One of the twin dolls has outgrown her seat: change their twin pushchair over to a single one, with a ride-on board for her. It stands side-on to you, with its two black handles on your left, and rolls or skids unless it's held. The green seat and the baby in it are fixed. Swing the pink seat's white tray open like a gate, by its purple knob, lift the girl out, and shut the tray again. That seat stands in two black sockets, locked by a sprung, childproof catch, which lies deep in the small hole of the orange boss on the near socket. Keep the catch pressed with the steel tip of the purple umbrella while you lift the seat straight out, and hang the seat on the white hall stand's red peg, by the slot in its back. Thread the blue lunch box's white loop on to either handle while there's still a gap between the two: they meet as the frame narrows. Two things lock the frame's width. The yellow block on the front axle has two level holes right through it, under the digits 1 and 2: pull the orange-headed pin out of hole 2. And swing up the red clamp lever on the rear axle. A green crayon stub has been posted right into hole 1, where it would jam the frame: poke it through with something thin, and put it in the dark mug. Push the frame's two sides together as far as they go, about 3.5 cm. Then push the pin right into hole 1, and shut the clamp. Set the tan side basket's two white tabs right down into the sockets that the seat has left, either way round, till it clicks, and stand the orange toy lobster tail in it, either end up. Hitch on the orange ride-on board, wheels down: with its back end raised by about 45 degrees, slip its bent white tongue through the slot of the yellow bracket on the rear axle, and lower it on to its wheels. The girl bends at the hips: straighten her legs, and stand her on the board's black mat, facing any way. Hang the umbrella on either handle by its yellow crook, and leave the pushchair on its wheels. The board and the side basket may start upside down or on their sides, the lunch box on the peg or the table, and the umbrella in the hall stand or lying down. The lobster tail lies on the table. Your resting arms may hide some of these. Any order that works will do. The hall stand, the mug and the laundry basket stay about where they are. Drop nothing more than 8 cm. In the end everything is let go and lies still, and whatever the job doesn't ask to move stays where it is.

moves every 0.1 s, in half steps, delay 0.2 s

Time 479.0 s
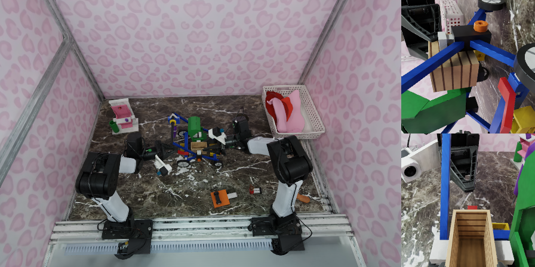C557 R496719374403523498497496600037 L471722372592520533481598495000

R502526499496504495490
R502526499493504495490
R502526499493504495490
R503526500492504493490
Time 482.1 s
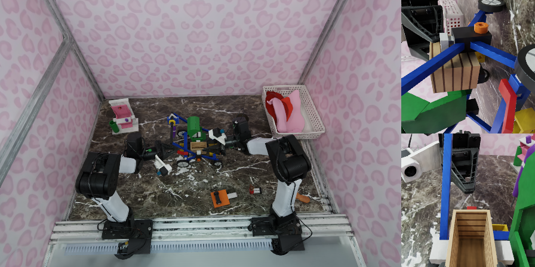C557 R496720375402521498497494600037 L471722372592520533481598495000

R500534500487504484490
R500532500487504484490
R500526500490504488490
R500526503492504486490
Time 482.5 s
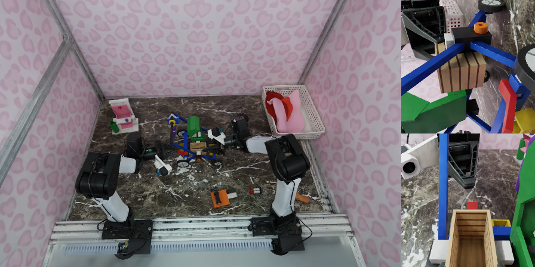C557 R496721375403523496496498600037 L471722372592520533481598495000

R498526501490506488490
R500526500491506489490
R500526500491506489490
R500526500491506489490
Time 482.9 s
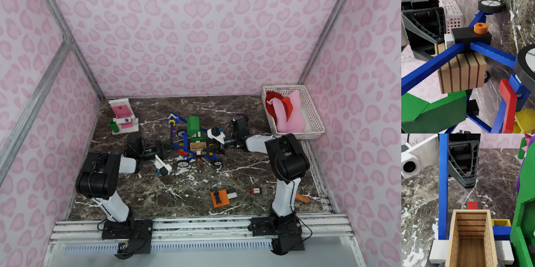C557 R495721375403524495495498600037 L471722372592520533481598495000

R500526500490506488490
R500526500490506488490
R500526500491506489490
R500526500491506489490
R500526500491506489490
R500526500491506489490
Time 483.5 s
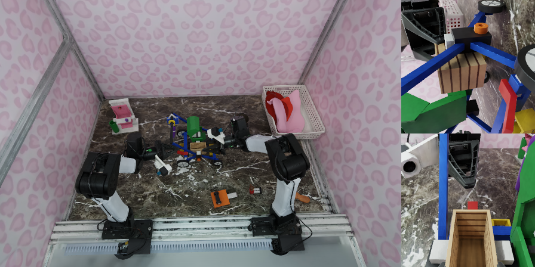C557 R495721375403524495495498600037 L471722372592520533481598495000

R500526500491506489490
R500526500491506489490
R500524500491506489490
R500516500492504491490
R500508500495504494490
R500504500496502495490
R500498500497502497490
R500494500499502498490
R500492500
R500490500
R500490500499500498490
R500490500
R500488500
R500490500
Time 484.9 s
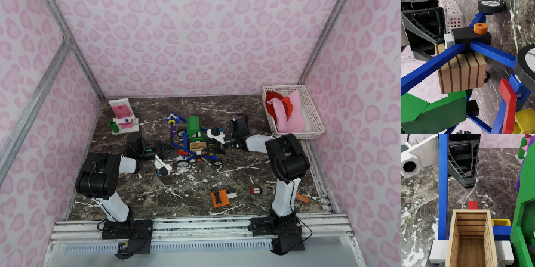C557 R495721375403525495495498600037 L471722372592520533481598495000

R500488500
R500488500
R500490500
R500490500
R500490500
R500488500
R500490500
R500490500
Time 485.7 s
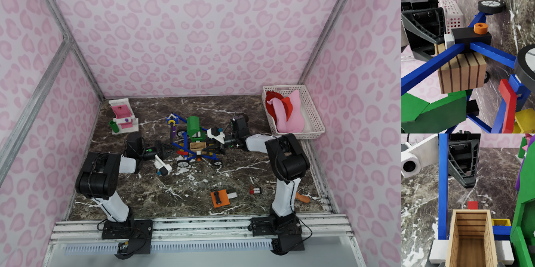C557 R495721375403525495494498600037 L471722372592520533481598495000

R500490500
R500490500
R500490500
R500490500
R500490500
R500490500
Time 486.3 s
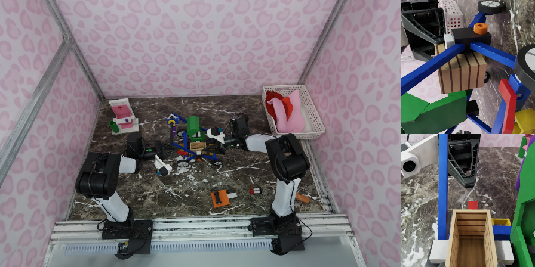C557 R495721375403525495494498600037 L471722372592520533481598495000

R500490500
R500492500
R500492500
R499492498
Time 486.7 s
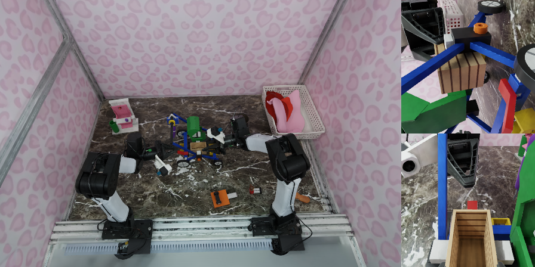C557 R496721375403526495495498600037 L471722372592520533481598495000

R499492498
R499492498
R499494498
R499494498
R512492498500500503514
R524492501500500503514
R537486501500498503513
R541480503505498506500
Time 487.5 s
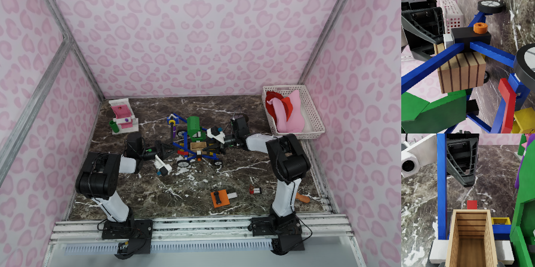C557 R496721375404527496495500600043 L471722372592520533481598495000

R538472505509496508500
R527468504512496508500
R519468505513494507500
R518470506515494509500
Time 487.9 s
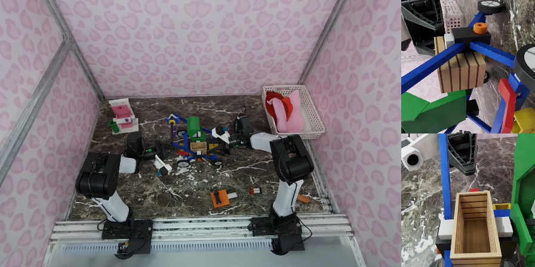C557 R502722375404528496497505600049 L471722372592520533481598495000

R518470509515496509500
R520472509513496510500
R515472509513496510500
R510472510513496510500
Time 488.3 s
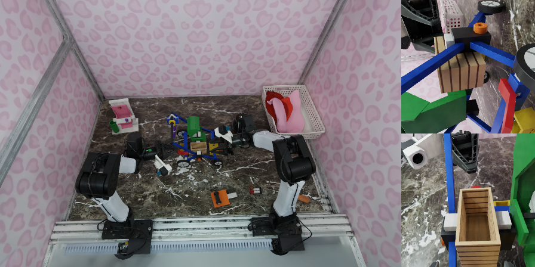C557 R505721374404529495496505600049 L471722372592520533481598495000

R510472510513496510500
R508472509515496509500
R506472511515496509500
R503474510515496509500
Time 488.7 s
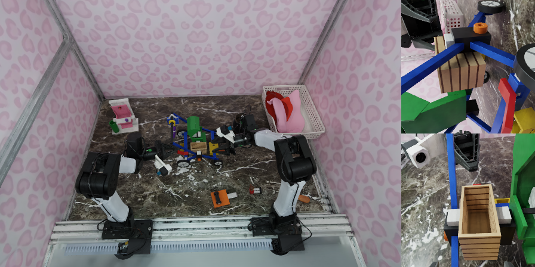C557 R507720374404529495496506600049 L471722372592520533481598495000

R500476510513496510500
R502476512513498510500
R500478513513498510500
R500478513513498510500
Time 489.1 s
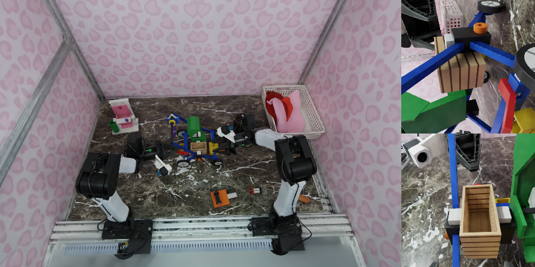C557 R507720374404529494495505600049 L471722372592520533481598495000

R500478513513498510500
R500478513513498510500
R500478513513498510500
R502480512512498508500
R500484510511498507500
R499488506508498504500
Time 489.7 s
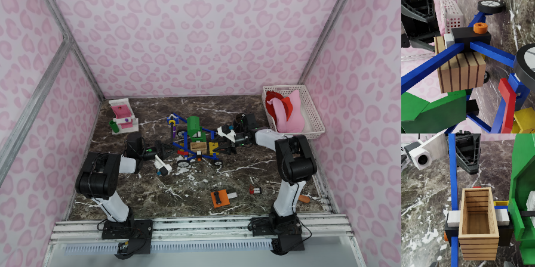C557 R507719375404527494495503600049 L471722372592520533481598495000

R498492504507500502500
R500494503
R500496503
hold
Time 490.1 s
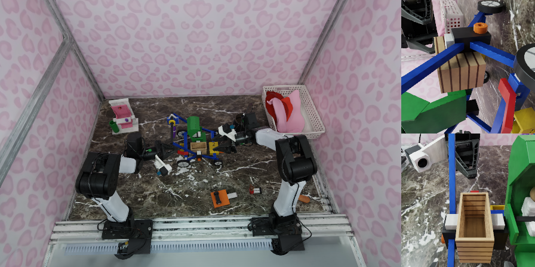C557 R507717376403525495495500600049 L471722372592520533481598495000

hold
hold
hold
hold
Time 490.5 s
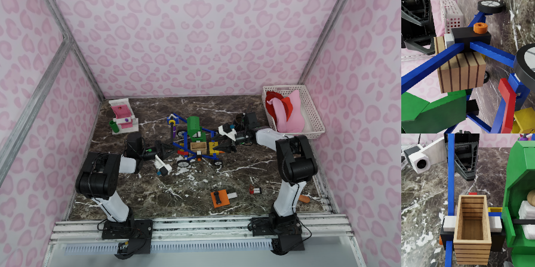C557 R507717376403525495495498600049 L471722372592520533481598495000

hold
R500504497
R500504497
R500504497
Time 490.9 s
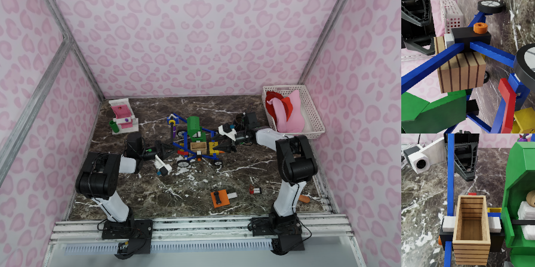C557 R507716376403525495495498600049 L471722372592520533481598495000

R526510484495504484500
R551516471491506469500
R572522462490510456500
R581526458489510448500
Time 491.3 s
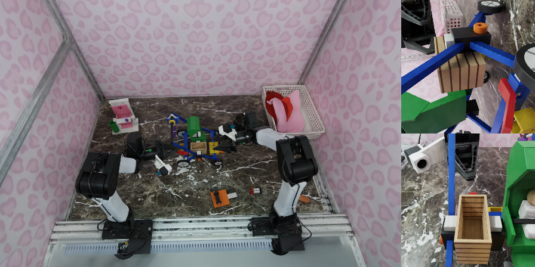C557 R509716375404528496496500600049 L471722372592520533481598495000

R582532452488508443500
R584534451486508442500
R587536448485508440500
R589536448484508439500
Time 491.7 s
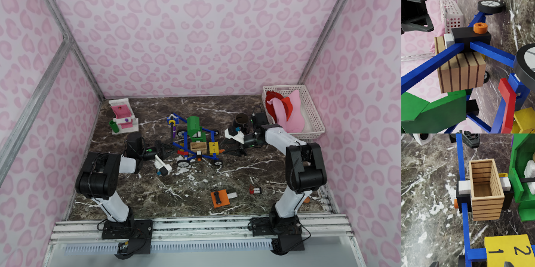C557 R521718370413549501503503600049 L471722372592520533481598495000

R591536444482508440500
R593538443479508439500
R594538442479508439505
R596538438479508439505
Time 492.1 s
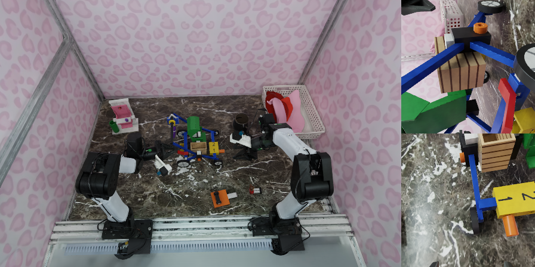C557 R532721365428569505511505599049 L471722372592520533481598495000

R598538437478508438500
R598538434477508439500
R599536435477508439500
R601534434475510440500
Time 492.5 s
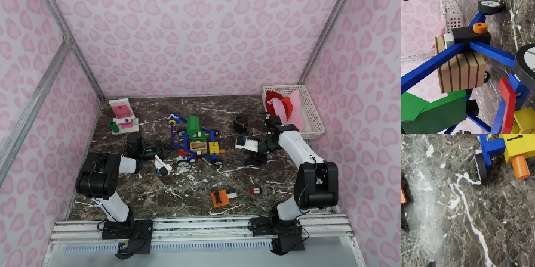C557 R544724359448585505518505598054 L471722372592520533481598495000

R601532434477510439500
R601528434477510439500
R603526433477510439500
R604524434477512439500
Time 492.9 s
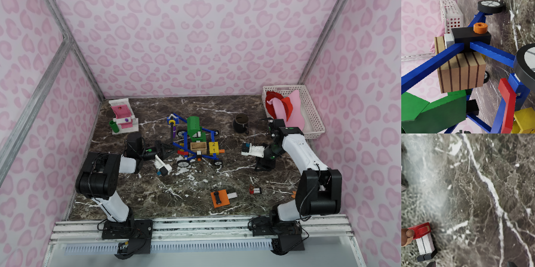C557 R555728354468595502524506597054 L471722372592520533481598495000

R604522434477512439500
R604520434477512439500
R602518436477512439500
R603514437478512438500
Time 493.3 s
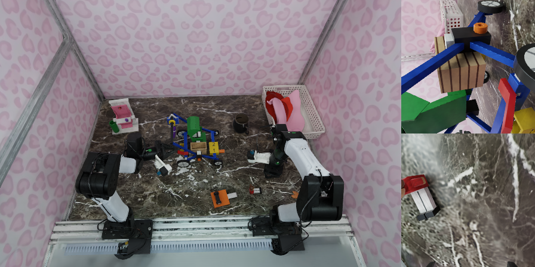C557 R568732347493600498532504595054 L471722372592520533481598495000

R603512437478510438505
R599508441478510441505
R579504454482506453500
R568502463485504459500
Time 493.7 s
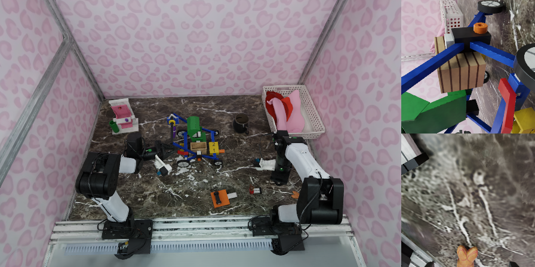C557 R582736339520597489540501592059 L471722372592520533481598495000

R560502467487502464500
R556504468488502466500
R549502471489502470500
R539502479490500478500
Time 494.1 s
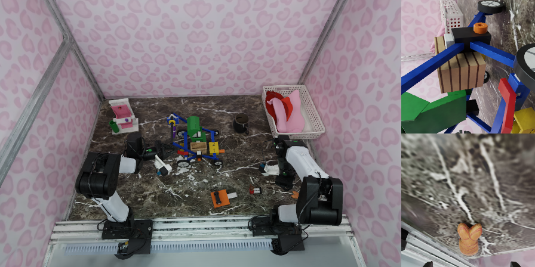C557 R589737335532593486543499590059 L471722372592520533481598495000

R535504482491500482500
R529508482490498485500
R526510481490496488500
R523508481488496489500
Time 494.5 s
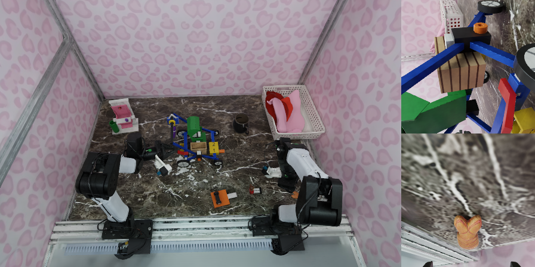C557 R593739334538591484545496589059 L471722372592520533481598495000

R523506484488496489500
R520506484487494490500
R519504482487494490500
R516502482485494491500
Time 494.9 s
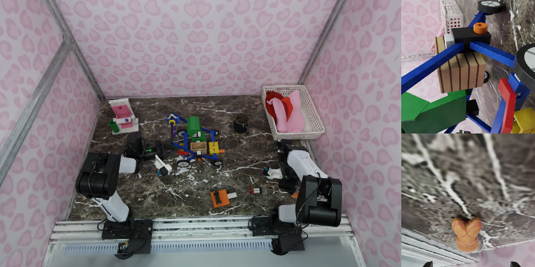C557 R595741334540591485546495588059 L471722372592520533481598495000

R515500483487494493500
R515500483487494493500
R513500482485494491500
R513498482485494491500
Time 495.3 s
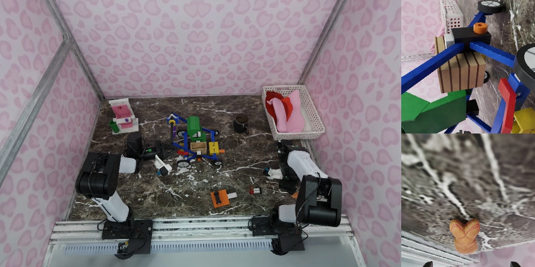C557 R595741334540591485546494588059 L471722372592520533481598495000

R512498480485494491500
R513498482485494491500
R512498480485494491500
R512498483485494491500
R512498480485494491500
R513498482485494491500
R513498482485494491500
R512498483487494493500
R511498481487494493500
R511498481485494491500
R511498481485494491500
R511498481485494491500
R512498480485496491500
R513498482485496491500
R511498481487496493500
R509498482486496496500
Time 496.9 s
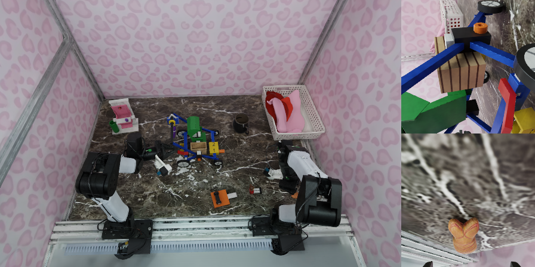C557 R596741334541590485546494589059 L471722372592520533481598495000

R507498484486496496500
R507498484486496496500
R507498484488496494500
R507498484489496496500
R507498484489496496500
R509512482489496496500
R512526480486498496500
R516532479489498496500
